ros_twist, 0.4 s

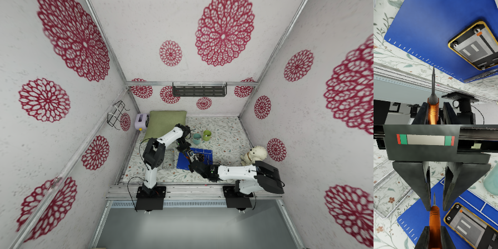R 191 35 130, 70 49 -53, 58 -82 1, 14. L 228 57 120, -42 -27 -87, 57 -82 -2, 21. Camera -127 64 887, 66 -1 -75, -1 -100 1

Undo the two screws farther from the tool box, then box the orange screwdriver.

right_twist: {linear: {x: 0.000, y: 0.000, z: 0.000}, angular: {x: 0.00, y: 0.00, z: 0.00}}
right_gripper: {position: 0.000}
left_twist: {linear: {x: 0.000, y: 0.002, z: 0.000}, angular: {x: -0.01, y: -0.01, z: -0.01}}
left_gripper: {position: 0.030}
